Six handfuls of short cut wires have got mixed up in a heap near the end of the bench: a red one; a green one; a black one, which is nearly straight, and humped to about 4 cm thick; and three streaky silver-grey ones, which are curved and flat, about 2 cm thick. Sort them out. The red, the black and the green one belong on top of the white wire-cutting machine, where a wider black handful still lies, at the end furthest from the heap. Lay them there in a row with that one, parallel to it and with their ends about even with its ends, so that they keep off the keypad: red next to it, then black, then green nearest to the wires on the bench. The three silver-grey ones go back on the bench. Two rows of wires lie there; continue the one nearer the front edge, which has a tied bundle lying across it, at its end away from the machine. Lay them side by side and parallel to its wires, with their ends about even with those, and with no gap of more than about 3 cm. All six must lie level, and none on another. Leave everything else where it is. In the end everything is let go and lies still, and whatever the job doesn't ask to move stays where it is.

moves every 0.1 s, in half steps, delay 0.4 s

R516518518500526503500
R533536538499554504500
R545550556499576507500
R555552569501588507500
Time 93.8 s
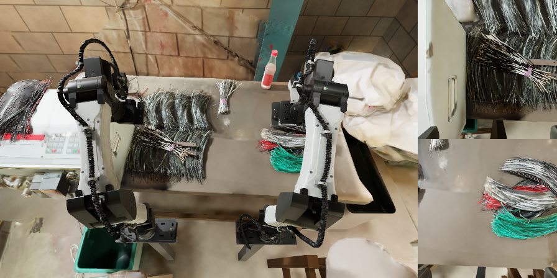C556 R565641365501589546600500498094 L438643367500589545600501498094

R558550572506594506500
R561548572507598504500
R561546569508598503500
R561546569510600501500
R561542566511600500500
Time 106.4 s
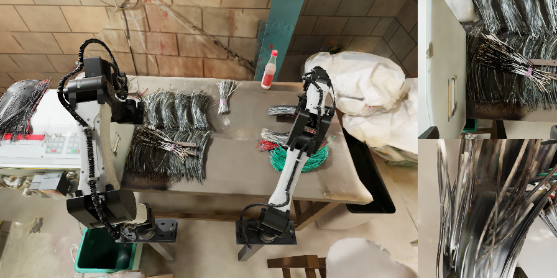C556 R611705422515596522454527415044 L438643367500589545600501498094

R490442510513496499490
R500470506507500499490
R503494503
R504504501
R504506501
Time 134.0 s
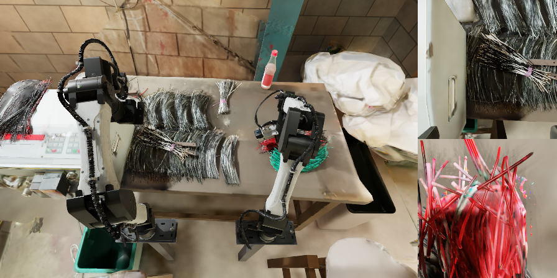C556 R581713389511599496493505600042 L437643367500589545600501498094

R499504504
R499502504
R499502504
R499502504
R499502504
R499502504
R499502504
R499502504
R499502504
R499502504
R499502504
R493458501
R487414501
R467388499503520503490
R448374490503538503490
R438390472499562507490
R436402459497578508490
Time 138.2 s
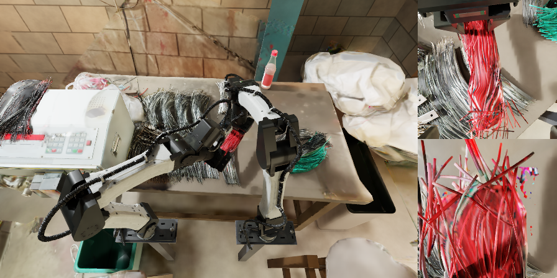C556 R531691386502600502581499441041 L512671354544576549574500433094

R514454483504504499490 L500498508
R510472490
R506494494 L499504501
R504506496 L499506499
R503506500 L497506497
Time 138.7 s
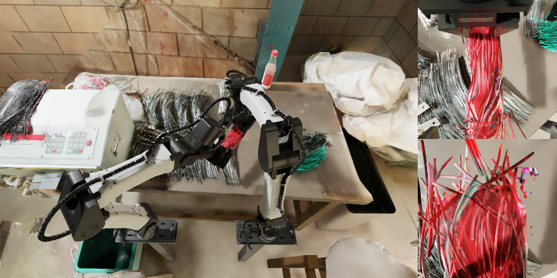C556 R532685385504600506576501436041 L513669356545572553576500435094

R501506501 L499504499
R500506500
R499506501
R499506501
R497506500
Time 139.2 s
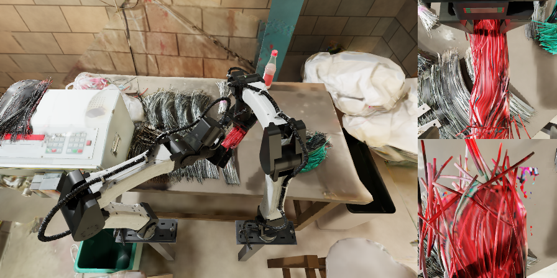C556 R533682384505600507576501435041 L513669357545572553576500435094

R497506500
R499506501
R499506501
R497506500
R499506501 L510524516501500496500
R499506501 L521544530506502491500
R499504501 L527556541508502489500
R499506501 L526532534510502487500
R499504501 L534508534511504486491
R499504501 L538494532513506484491
R499504501 L537502531510506487485
R499504501 L528510525506506491490
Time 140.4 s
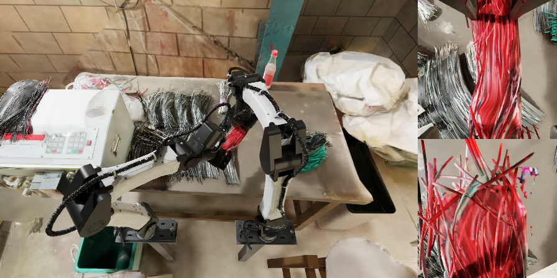C556 R533682384505600507576501435041 L513681360543573554578501437094

R499504501 L526508520506506491495
L523504517504506493500
L518500513504506493500
L517500511503506494500
L517500511503506494500
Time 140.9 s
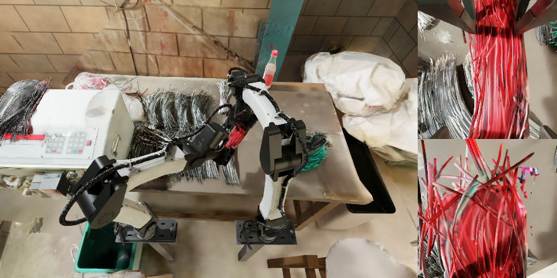C556 R533682384505600506576501435041 L518683365546569556578500437076

L517504511503506494500
L516502510503506494500
L514496508503506494500
L511494506501506496500
L508496503501506496500
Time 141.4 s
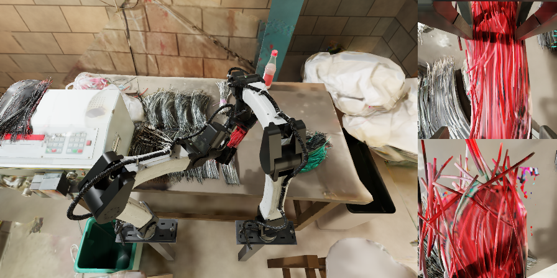C556 R533682384505600507576501435041 L520685367546568557577500437076

L508494503501506496500
L510494501501506496491
L510494501501506496491
L507494501501504496482
L504496501500502497482
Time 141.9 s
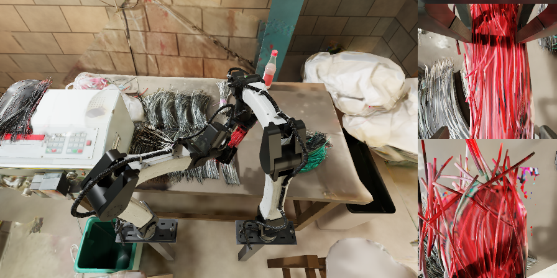C556 R533682384505600506576501435041 L520685368547568557577500436076

L503498500500502497482
L503500500500500500482
L500500500500500500482
L500500500500500500482
L497500500500498500482
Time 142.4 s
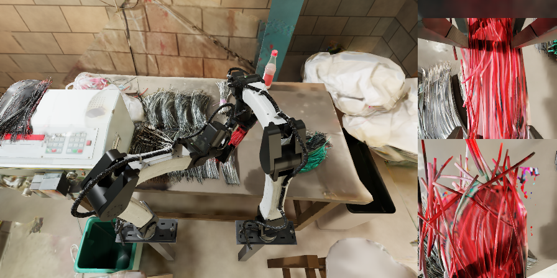C556 R533682384505600506576501435041 L521685368549566556576499435047

L496500501500496500482
L496502501500496500491
L497500500500498500491
L497500500500498500491
hold
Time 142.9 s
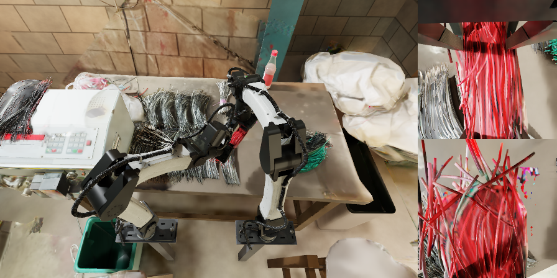C556 R533682384504600507577501436041 L522684368551566555575498433035

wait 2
R500500497500502500530
R501500499500502500530
R501500499500500500520
L501492504
L503490503
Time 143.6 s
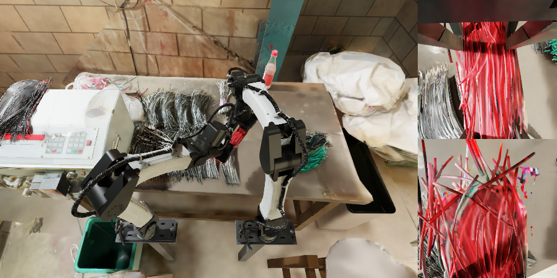C556 R533682384504600507577501436046 L522685368551566555575498434035

L503492503
R509458506501498499500 L503492503
R520416511503500497500 L503492503
R557400503514514486506 L462474487503496500490
R593408485523528474506 L421456469503490500490
R626434458522540460510 L382432468501484501490
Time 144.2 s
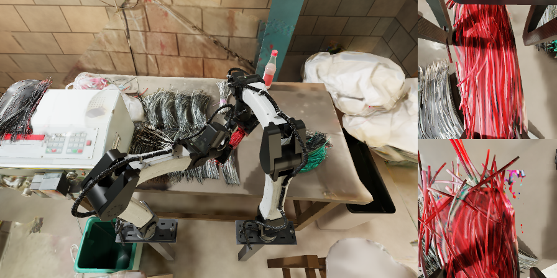C556 R533682384504600506575501434070 L521686368550567555575498434035

R640430453531548452507 L366422477499480501490
R644424457535552445509 L367428495494478506490
R647424465538552442506 L373438498490480510490
R648426472535554439510 L384426500489484509490
R651428472534554438507 L391412499493488504490
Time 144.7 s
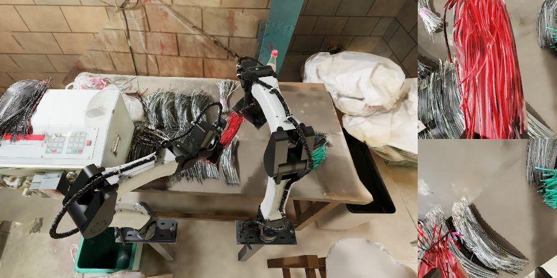C556 R547669383517597515565500424082 L507675365547563562581498441035

R609438484528540452500 L394406496494492503490
R568450494522524466500 L398410492493494501490
R535460501517512477500 L402414491490494501490
R523468503515506484500 L407416492490496501490
R518470501513506487500 L409420495489498500490
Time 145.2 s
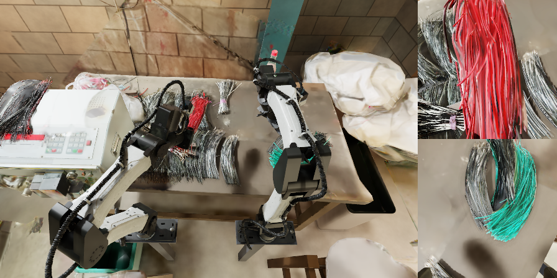C556 R569661375548586517541495409093 L481662370530567568592500460035

R516472501511504489500 L412426498487498499490
R514474500511504491500 L453456490489506497490
R508480500508502494500 L497480486492514497490
R504488501506500497500 L527502482491520494490
R501496501 L530502484494518494490
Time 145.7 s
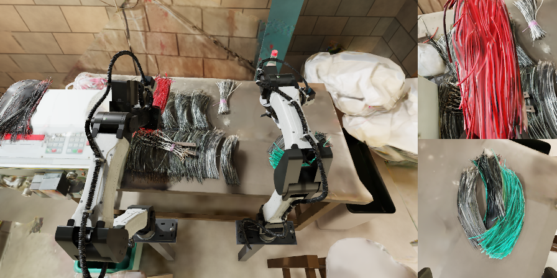C556 R574659375557580517534496406093 L455642374515568572597502478035

L527494493499516493490
L524492496501514493490
L521490498503512494490
L514492500501508496490
L508494500
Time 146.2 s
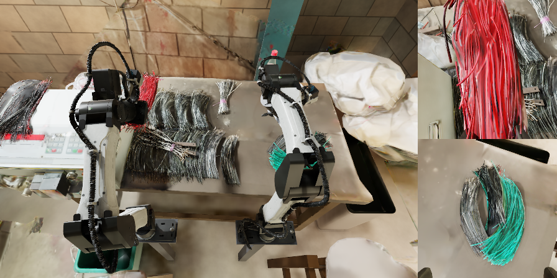C556 R575655375560577520533499406094 L449640373513572568598502479035

L506498500
hold
hold
hold
hold
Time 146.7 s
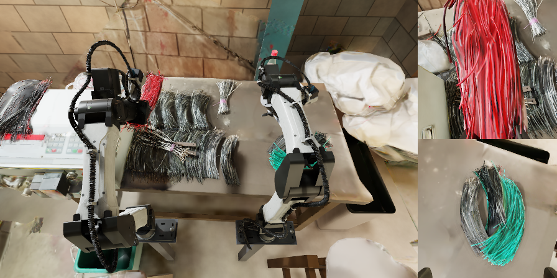C556 R575655375560577521533499406094 L451638373519571568597499474035

hold
R514520491499500507500 L467500504500494500490
R528538483499500510500 L438498509499490499490
R538554473499500516500 L414496513500488497490
R523536483503498514500 L435494509501492499490
R520530491506494517500 L443494506501498499490
R521536493506494517500 L442492504503500497490
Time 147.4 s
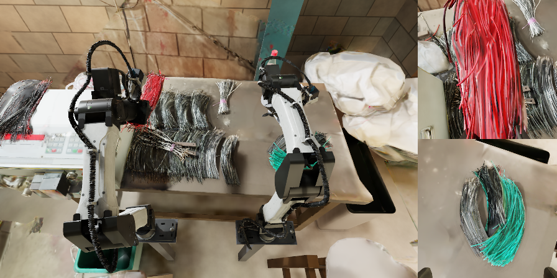C556 R578658374559578518532498405094 L449638373518571568597499475035

R531552483503494520500 L421492509501496496490
R520538491504494516500 L441496506
R517536497507492516500 L446500506500500497490
R520536497509490517500 L443498503503500497490
R530548487506492520500 L421498506503496497490
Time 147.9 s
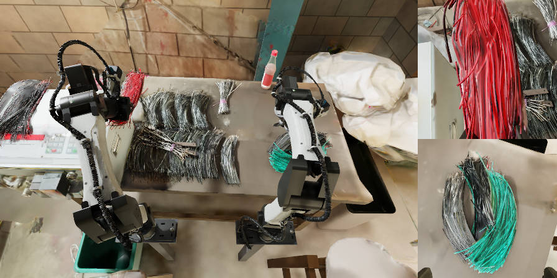C556 R585666368554583516530499404094 L434638375514571569598498483035

R520534494507492516500 L441500503
R517534500507490516500 L445502504500500497490
R520538500509490517500 L442500504501500499490
R530546490509492520500 L421498506503498497490
R520534497509492514500 L442502502
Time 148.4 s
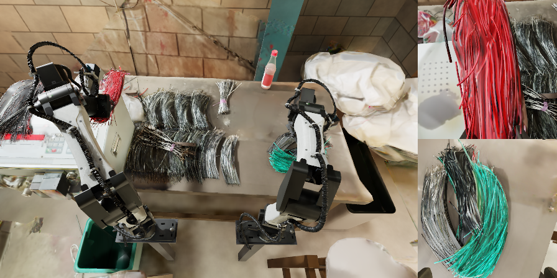C556 R592675363546587515528501404094 L419638378510571570599497488035

R501514510510490510500 L445506502501498496490
R492500520510490504500 L443504503501500496490
R490496518510492504500 L422500505501496496490
R490498516507492504500 L441504503
R490498513507494504500 L443510500500498494490
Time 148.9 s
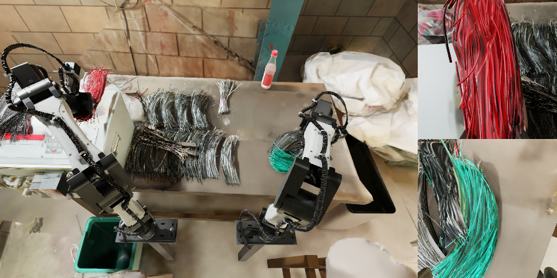C556 R599683358539591514527503404094 L406639380508571570600498492035

R490498510506496503500 L443508500500498494490
R494498506 L428502502501496496490
R497500503 L442506499500496494490
L453510496500498492490
L466508494500500492490
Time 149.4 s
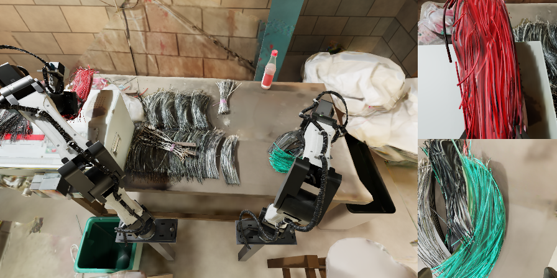C556 R598683360537591519531507405094 L391639382505570571600498495035

L466504497500498492490
L469508494500498492490
L476510496499498490490
L482510493499498490490
L482508493500500492490
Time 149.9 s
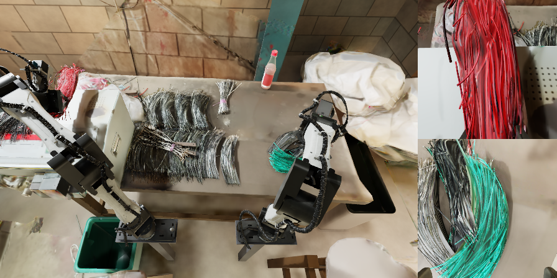C556 R598683361536591520531508405094 L379639383502570571600500498035

L483508492500500492490
L483508492500498492490
L484510493499498490490
L490510493499500490490
L494510492500500492490
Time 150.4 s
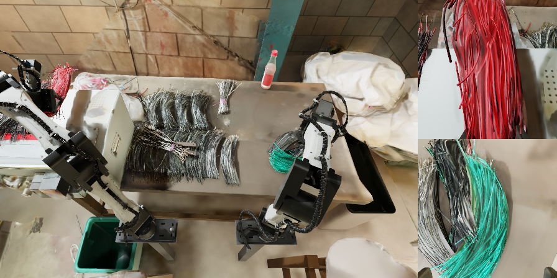C556 R598683361536591520531508405094 L375640384501570571600500499035

L499512490499500490490
L500512489499500490490
L501512490499500490490
L500510492500500492490
L499510493500500492490
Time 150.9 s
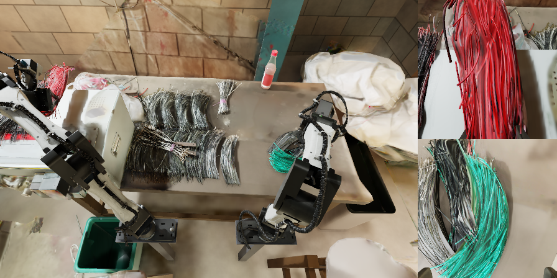C556 R598683361536591520531508405094 L373640384500570571600500500035

L501510496500500494490
L501508499
L503506500
L503506500
L501506499
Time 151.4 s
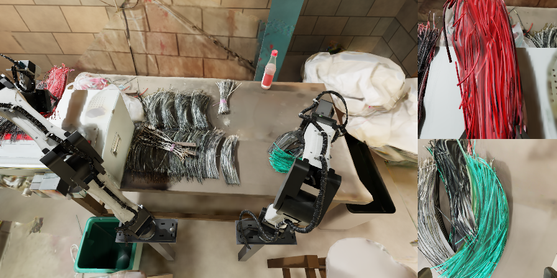C556 R598683361536591520531508405094 L372640383502570571600497500035

L501506499
hold
hold
hold
L500496500
